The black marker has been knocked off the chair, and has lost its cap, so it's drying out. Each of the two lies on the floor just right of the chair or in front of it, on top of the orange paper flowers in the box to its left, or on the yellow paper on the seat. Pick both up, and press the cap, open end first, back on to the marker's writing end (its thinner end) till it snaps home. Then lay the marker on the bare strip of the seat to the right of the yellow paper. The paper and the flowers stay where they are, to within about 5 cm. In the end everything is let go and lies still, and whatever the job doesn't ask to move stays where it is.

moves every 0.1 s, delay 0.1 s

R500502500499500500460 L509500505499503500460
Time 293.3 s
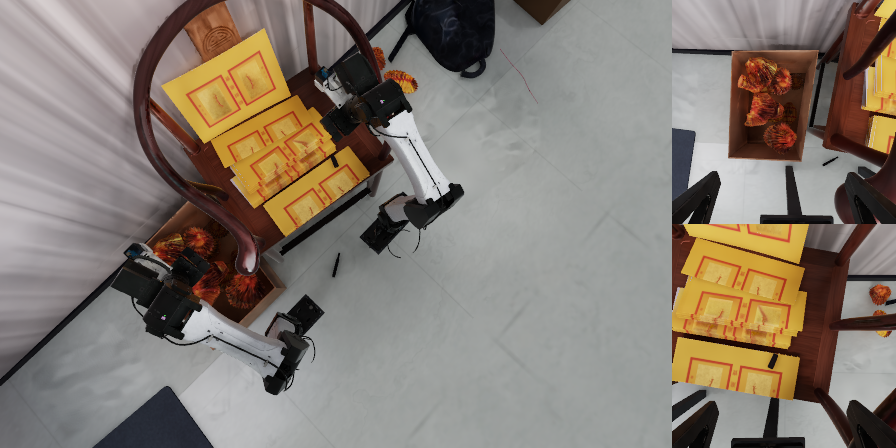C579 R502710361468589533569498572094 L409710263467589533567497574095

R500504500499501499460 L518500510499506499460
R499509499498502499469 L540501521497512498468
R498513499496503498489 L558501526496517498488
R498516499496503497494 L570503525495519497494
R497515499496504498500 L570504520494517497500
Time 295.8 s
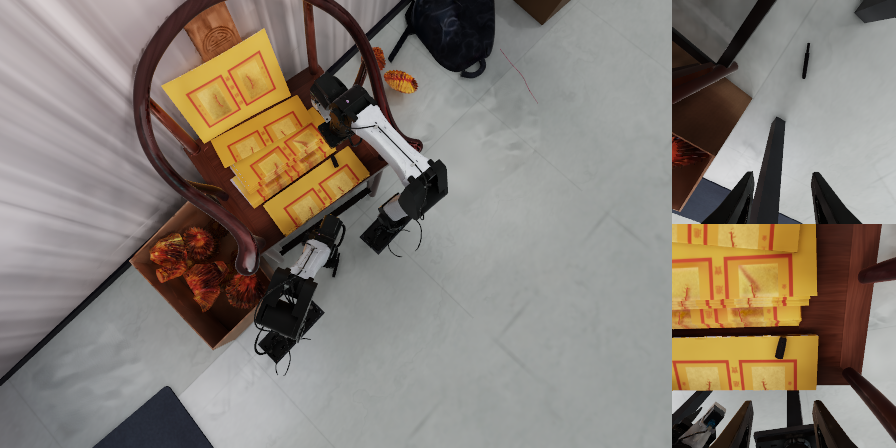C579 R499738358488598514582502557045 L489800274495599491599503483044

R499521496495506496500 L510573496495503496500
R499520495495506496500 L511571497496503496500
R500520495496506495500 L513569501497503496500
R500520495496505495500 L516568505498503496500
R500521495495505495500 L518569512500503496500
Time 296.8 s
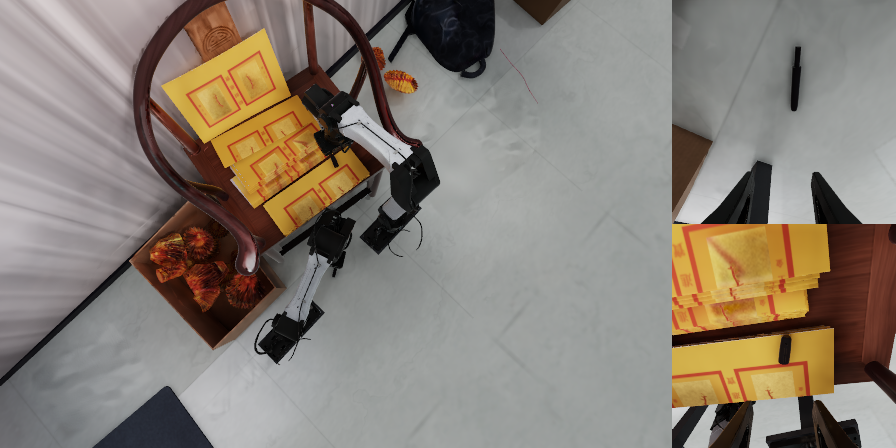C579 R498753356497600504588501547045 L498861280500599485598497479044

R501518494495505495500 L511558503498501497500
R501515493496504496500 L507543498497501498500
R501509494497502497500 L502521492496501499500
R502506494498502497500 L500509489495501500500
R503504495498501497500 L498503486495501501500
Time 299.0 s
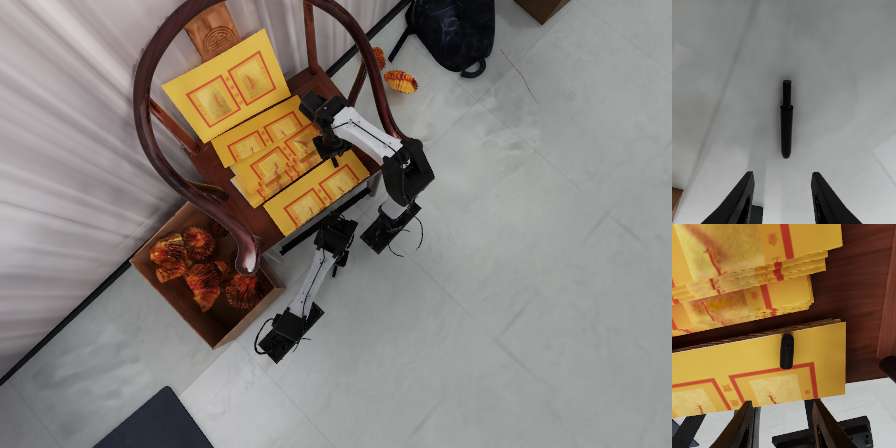C579 R499760353503600498590498543045 L502879281502599483597494477044

R499528504502503502500 L502529493495499500500
R498531507503504503500 L502530490493499501500
R496532509504504503500 L502530489493498501500
R495526510504503503500 L501523492494498501500
R493520510503502503500 L499516493496498501500
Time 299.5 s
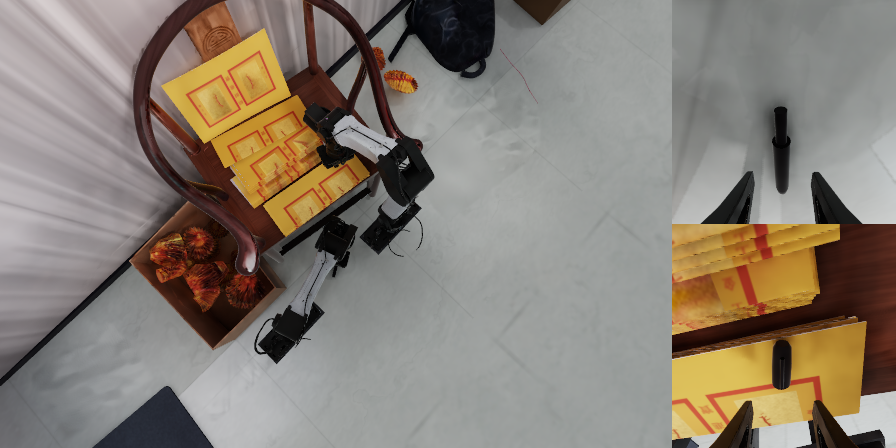C579 R501771351504600497591498541045 L503892280503598478597492477044

R493514511503502503500 L498510495497498501500
R494511510503501502500 L499508497
R496510507 L500506499
R497509506 L500505499
R498507506 L500503499
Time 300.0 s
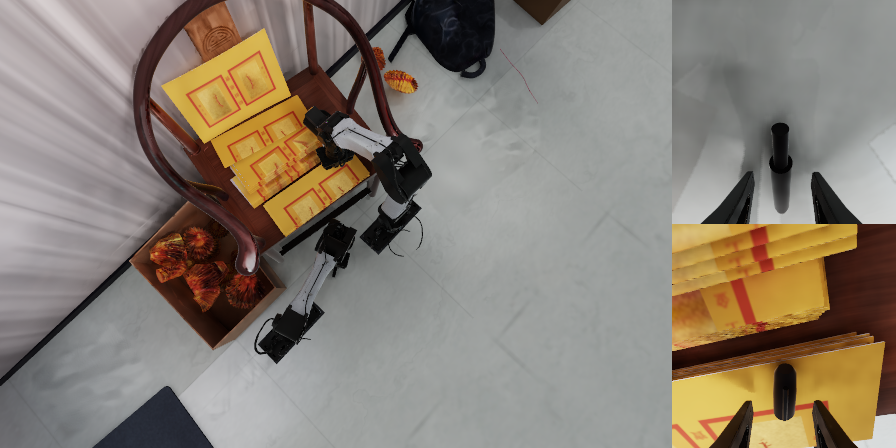C579 R500775352502600499591499541045 L503895279502597477597492478044

R498505506 L499502499
R499504506 L499501498
R499504505 L499501498
R499504505
R499503504 L499501498
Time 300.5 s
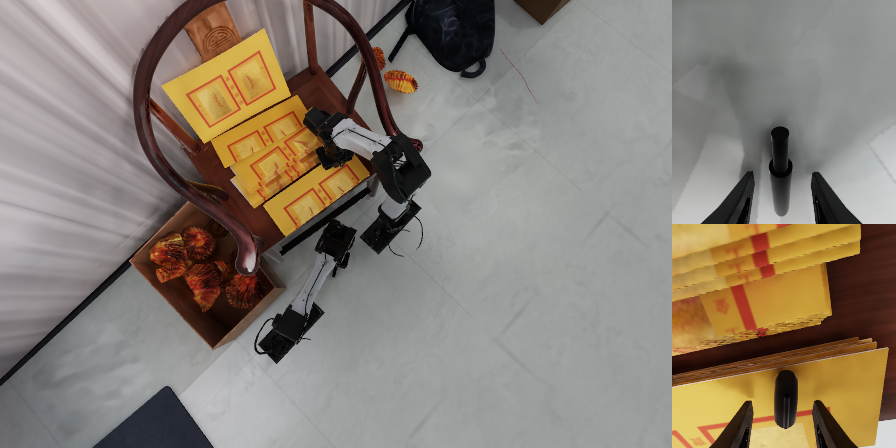C579 R499776353502600499591499541045 L503895279502597477597492478044

R500502503
L499501498
L499501498
L499501498
L499501498
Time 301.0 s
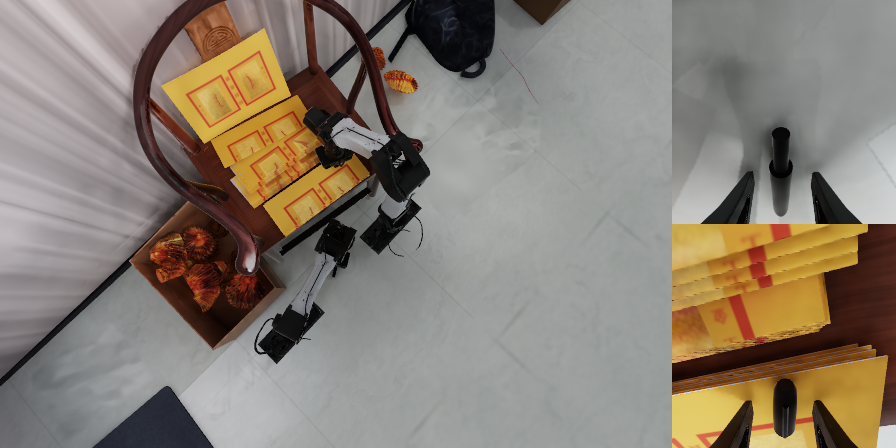C579 R499776354502600500592499540045 L503895279502597476598493479044

L499501498
L500501498
L500501498
L500501498
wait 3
R501501499500500500482 L500500499499500500482
R501503498500500500482 L499499499499500500482
R501503499500500500490 L500499499500500499490
hold
R498499501
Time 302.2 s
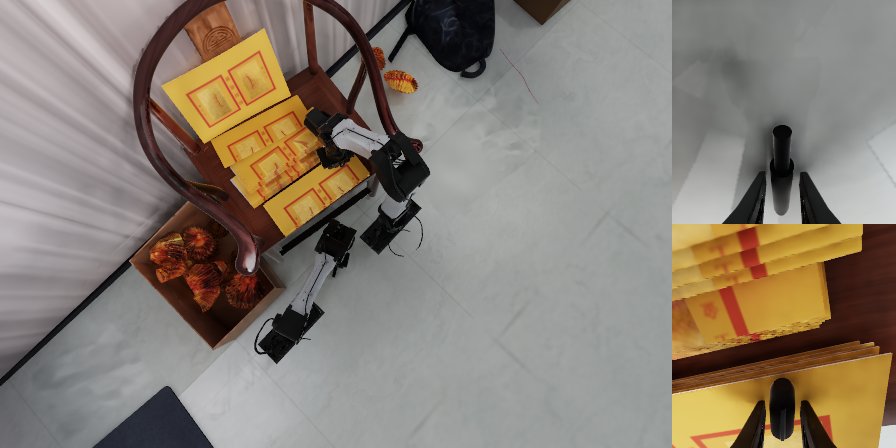C579 R500777353502600499592498540026 L503895278502597475598493479027

R498499501 L502499502
L502499503
L502499502
L502499502
L502499501
R499500500500500501474 L502498502501501499474
R499499501500500501474 L502498502501501499474
R500499500500500500486 L502498503501501500487
R500499500500500500486 L502498506502501500487
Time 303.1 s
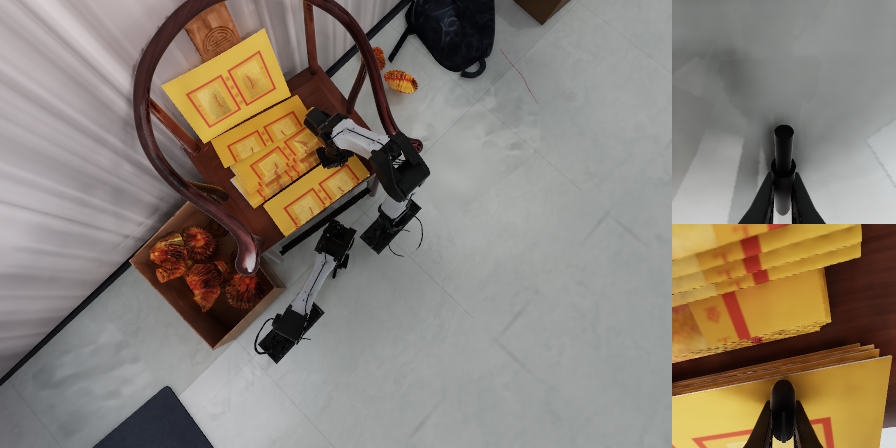C579 R500777353502600500592499540015 L502895277502597474598492480014

R500500500500500500486 L502498507502501500487
L501498507
L501498506
L501498506
L502498506
L501498506
R500497500 L501490506
R500495500 L502482506
R499486499499500501490 L501462508502499499490
R498478497498499503490 L501446513503498497490
R494471497497497506490 L504436518506496495490
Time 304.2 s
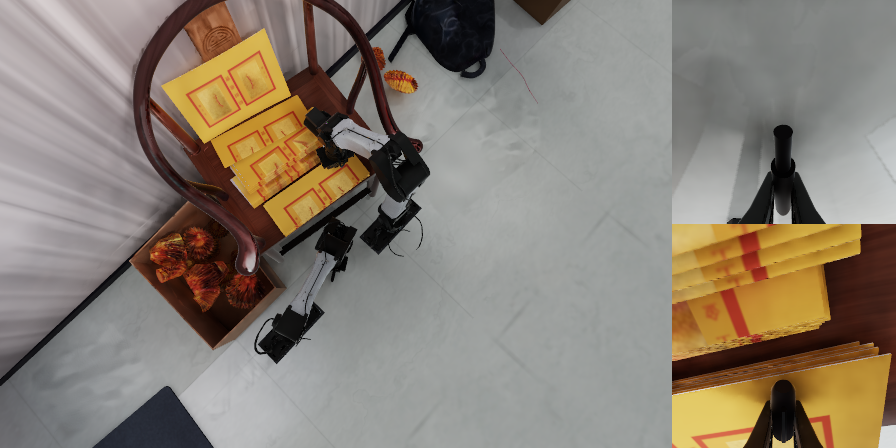C579 R500776353502600499592498540015 L500887272501596471598493480014

R492468496496495509490 L506435520508494493490
R488470495493493512490 L508436515509492492490
R485473493491492513490 L509437509509491491490
R481477493490490515490 L510434504509489491490
R478478493489489517490 L511432504509487490490
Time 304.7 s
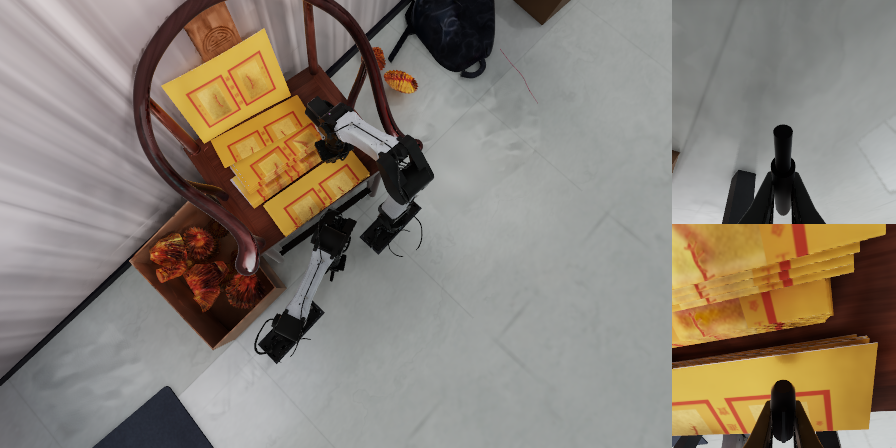C579 R496767354491599493589511544015 L499860272508597478598489485014

R476481493488488518490 L513429508511485489490
R475484493488488518490 L513428511511484488490
R475486493488487517490 L513429515511484487490
R475487493488488517490 L513432516510484487490
R476486494489489517490 L514434518510485488490
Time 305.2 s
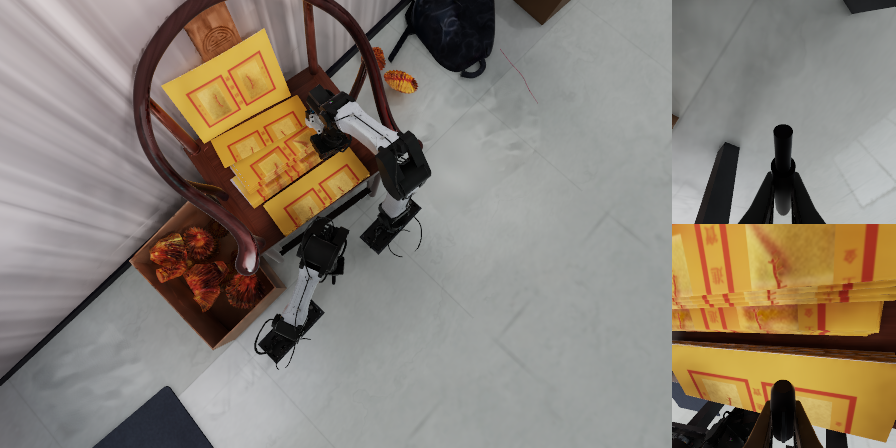C579 R489762353475595480580532551015 L501831271522597493598478499014

R477486494489489518490 L514435516509486489490
R478486493489489518490 L513435514507486490490
R477486494490490518490 L512436511505485490490
R476486494490490518490 L508434513504484490490
R476485494489490519490 L504432515503483490490
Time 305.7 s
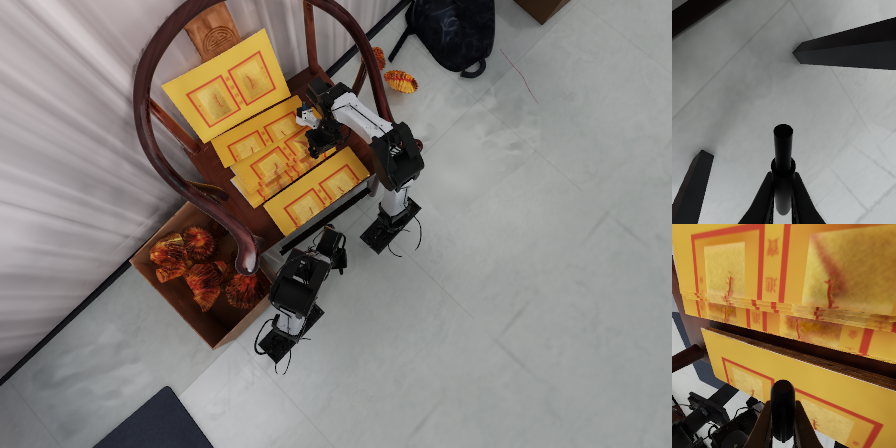C579 R482759353462587467568550554015 L506804279534593512593465509014

R476484494489490519490 L495433522501482489490
R477484493489490520490 L489434530500481489490
R477484492489491519490 L483436538499481488490
R478484493490491519490 L481437540499482488490
R478484493490492519490 L477439541498484487490
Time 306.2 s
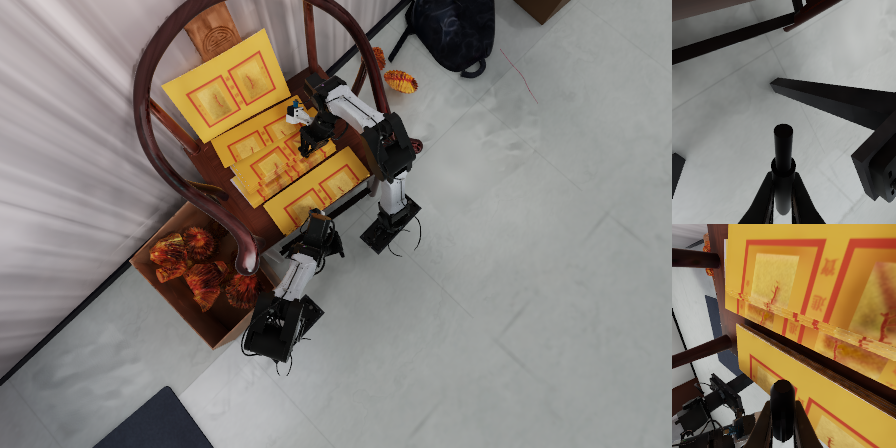C579 R475757353452575454552566554015 L501778294541587528583452528014

R479484493490493519490 L476440541498485486490
R480484493490493518490 L474441543498486485490
R480485493490494518490 L474444544498487485490
R480485492490494517490 L473451546497488485490
R481486490490494517490 L473456548496489485490
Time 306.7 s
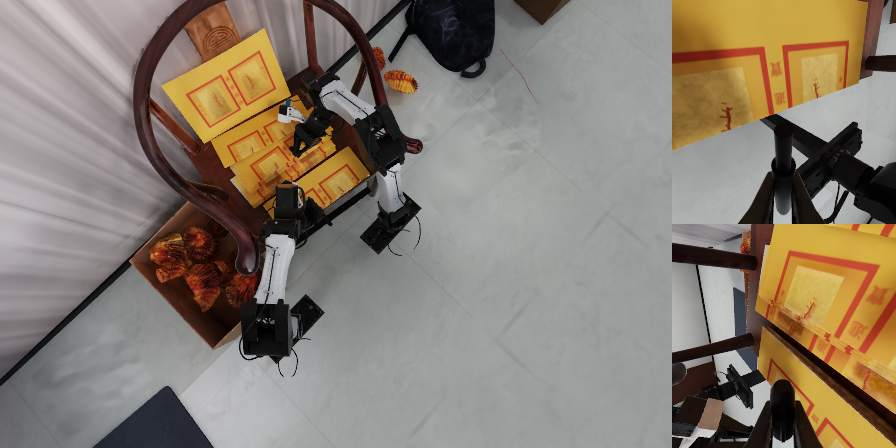C579 R469755352444562445536578551015 L487756315546580539568441543014

R482487489492495515490 L482476553496491486490
R483489487493496514490 L491495557497493487490
R487490486494497511490 L502509543497497490490
R489493488495498508490 L505511530499498493490
R493496491495499506490 L504500519502499495490
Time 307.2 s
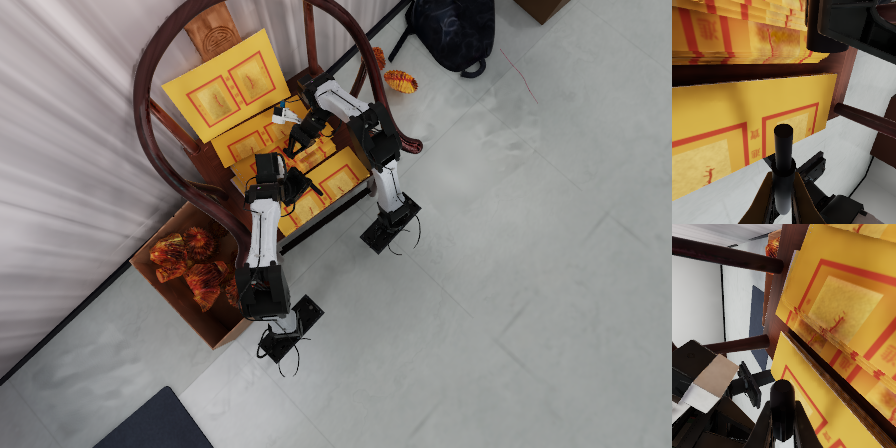C579 R465753350441554440526583549015 L482757332551578537557438554014

R494496493496500505490 L503490516505499497490
R495496494496500505490 L503487515506500497490
R495495495496500505490 L503488513505500497490
R495494495496500504490 L503489512505500497490
R495494495496500504490 L503489511504500497490
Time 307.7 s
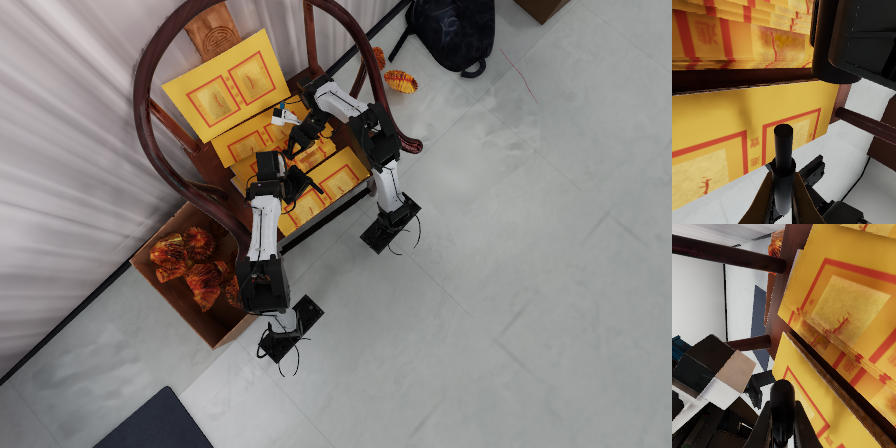C579 R465753349440552439525584548015 L482756334551577538556436554014

R496495495497500504490 L503491509504500498490
R497497496498499503490 L502495506
R499499498 L501499502
hold
hold
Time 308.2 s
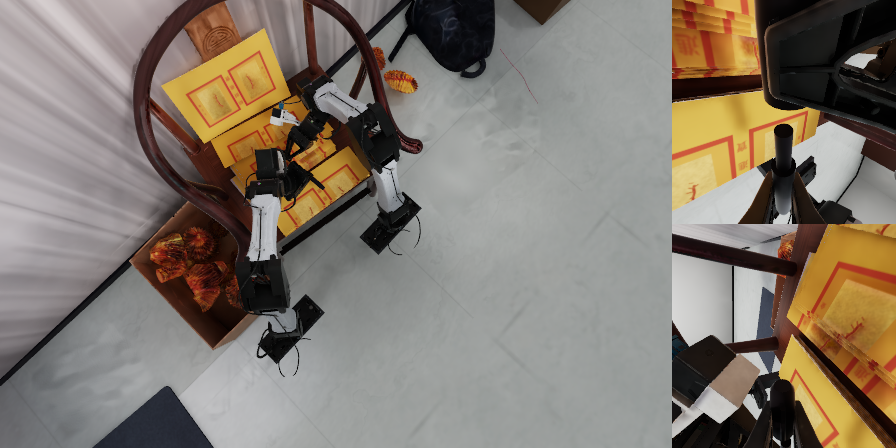C579 R463752348438548438521586546015 L482754336553574541554433551014

hold
hold
hold
hold
hold
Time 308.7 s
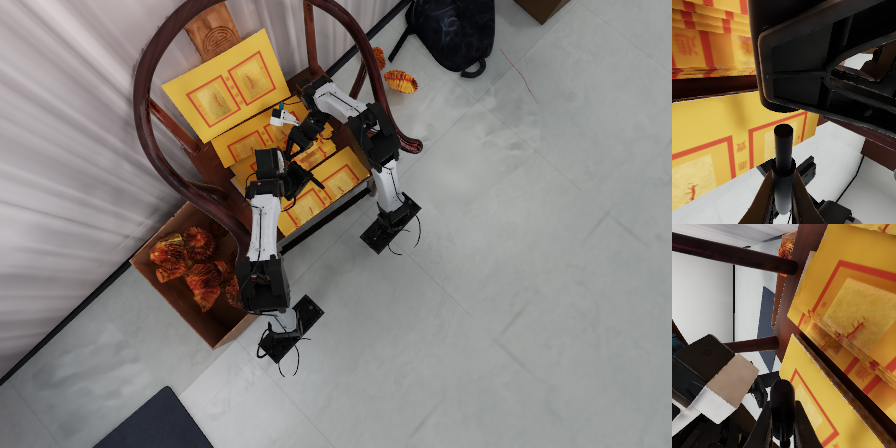C579 R464752348439548437521586546015 L482754336553574541554433551014

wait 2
R503501498
R506503496
R508504494
R509503494
R506500497
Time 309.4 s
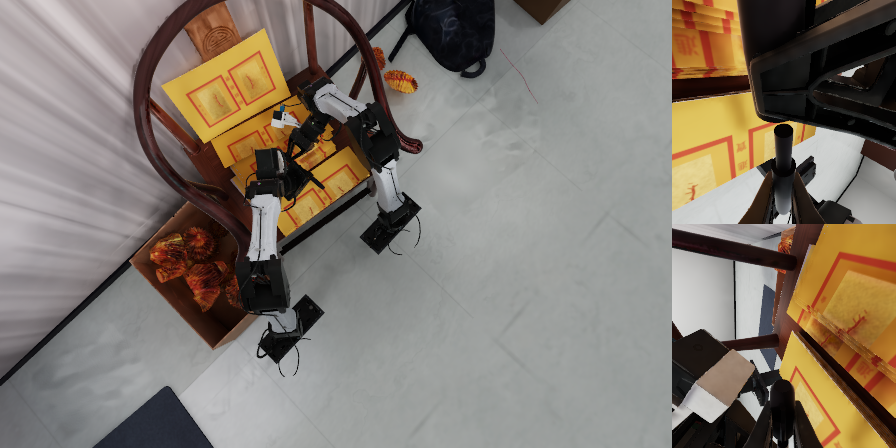C579 R465754346440548436523587544015 L482754336553574541554433551014

R504497499503501502490
R503496500504501502490
R503496500504501502490
R502494501504501502490
R502494501504501502490
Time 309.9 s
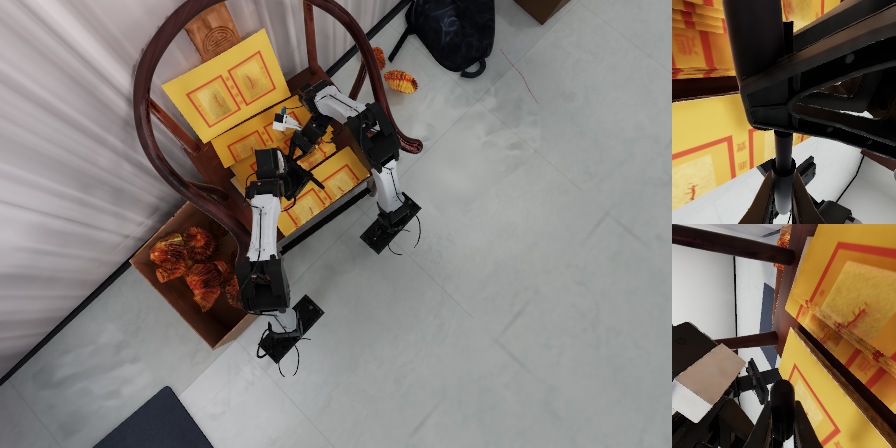C579 R465755345440548436522587544015 L482754336553574541554433551014

R501495501503501501490
R501498501
hold
R501502501
R501502501
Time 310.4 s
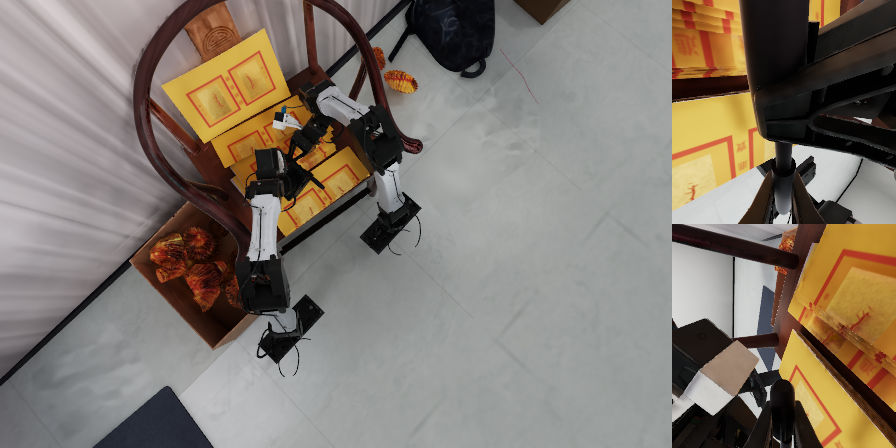C579 R465753346439548438521586546015 L482754336553574541554433551014

hold
hold
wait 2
R502501501
R504501502499501499490
R504501501
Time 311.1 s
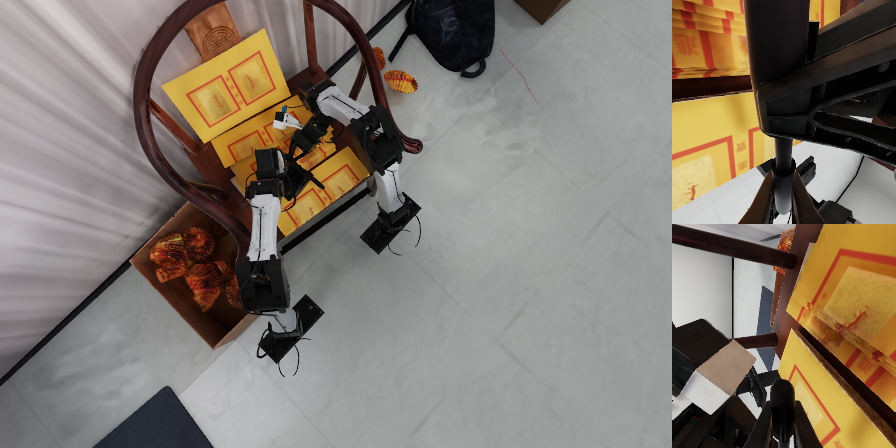C579 R466753346438549438522586546015 L482754336553574541554433551014

R504501498
R504501496
R504500495
R504499495
R505498495
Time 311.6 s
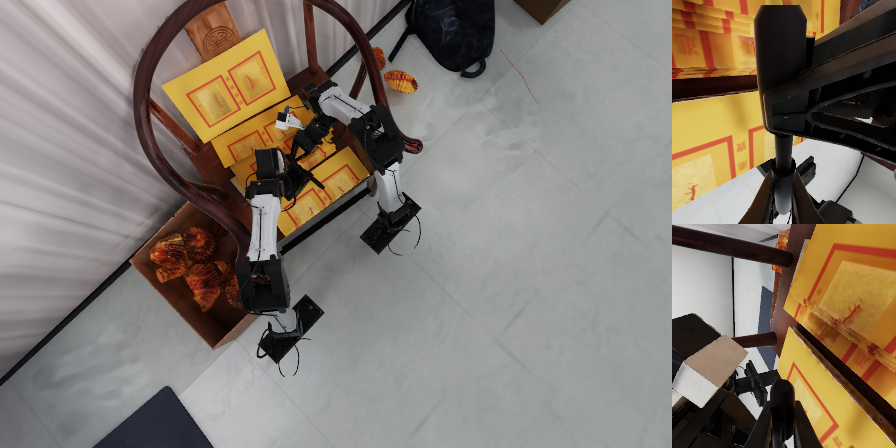C579 R467754346439549438524586544015 L482754336553574541554433551014

R505498495
R505499496
R504499497
R502499498502499502490
R501498499502499502490
